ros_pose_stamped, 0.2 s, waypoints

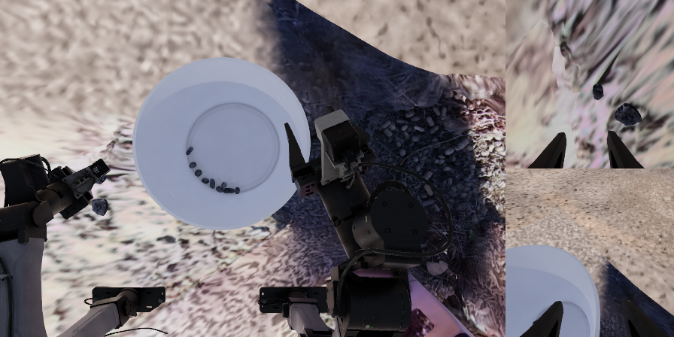R 456 -188 455, 85 34 -41, 37 -93 -1, 59. L 334 300 114, 17 2 -99, -81 -56 -15, 41. Camera 428 -104 948, -7 -1 -100, 0 -100 1
right_pose: {position: {x: 0.4564, y: -0.1876, z: 0.4548}, orientation: {x: -0.825, y: -0.153, z: -0.533, w: 0.106}}
right_gripper: {position: 0.0595}
left_pose: {position: {x: 0.3344, y: 0.3002, z: 0.1139}, orientation: {x: -0.881, y: 0.465, z: -0.070, w: 0.046}}
left_gripper: {position: 0.0410}

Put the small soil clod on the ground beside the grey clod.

right_pose: {position: {x: 0.4579, y: -0.1877, z: 0.4520}, orientation: {x: -0.830, y: -0.151, z: -0.527, w: 0.108}}
right_gripper: {position: 0.0603}
left_pose: {position: {x: 0.3344, y: 0.3000, z: 0.1140}, orientation: {x: -0.881, y: 0.465, z: -0.069, w: 0.045}}
left_gripper: {position: 0.0412}
